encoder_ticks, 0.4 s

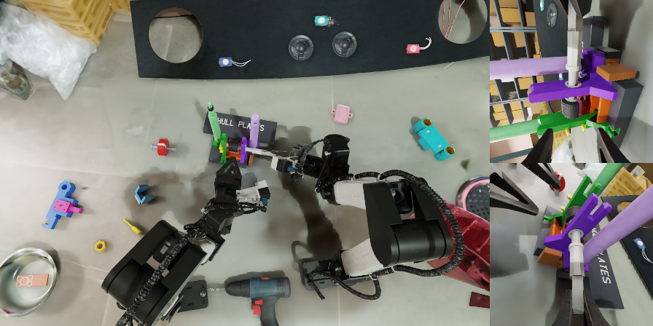R joints -2 100 26 39 -52 -63, 342 -108 71, 53 77 -36, 79 -30 53, 10. L joints -44 104 19 68 -26 83, 323 15 86, 92 -29 -26, -25 8 -97, 43. Camera 87 17 829, 30 -5 -95, -15 -99 0
2029,3186,2347,2490,1459,1330,10,1544,3227,2267,2816,1756,2989,43

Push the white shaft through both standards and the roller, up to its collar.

2047,3189,2348,2505,1470,1334,0,1544,3227,2267,2816,1756,2989,43
